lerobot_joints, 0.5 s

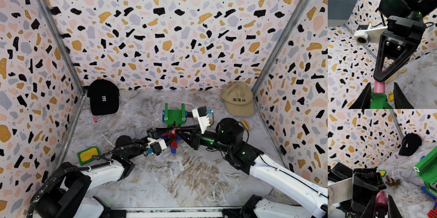R joints 40 64 46 6 -26 26, 242 -10 295, 41 89 -17, 75 -44 -50, 15. L joints -34 79 26 69 37 32, 241 16 281, 30 -92 24, -66 -38 -65, 32. Camera -139 70 867, 65 -3 -76, -2 -100 3
{"right_j1.pos": 39.6, "right_j2.pos": 63.8, "right_j3.pos": 46.5, "right_j4.pos": 6.1, "right_j5.pos": -25.8, "right_j6.pos": 26.3, "right_grip.pos": 17, "left_j1.pos": -34.0, "left_j2.pos": 79.0, "left_j3.pos": 26.5, "left_j4.pos": 68.6, "left_j5.pos": 36.5, "left_j6.pos": 32.1, "left_grip.pos": 35}

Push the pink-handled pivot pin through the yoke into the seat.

{"right_j1.pos": 39.6, "right_j2.pos": 63.8, "right_j3.pos": 46.5, "right_j4.pos": 6.1, "right_j5.pos": -25.8, "right_j6.pos": 26.3, "right_grip.pos": 0, "left_j1.pos": -34.1, "left_j2.pos": 79.9, "left_j3.pos": 28.0, "left_j4.pos": 68.5, "left_j5.pos": 36.8, "left_j6.pos": 32.7, "left_grip.pos": 34}
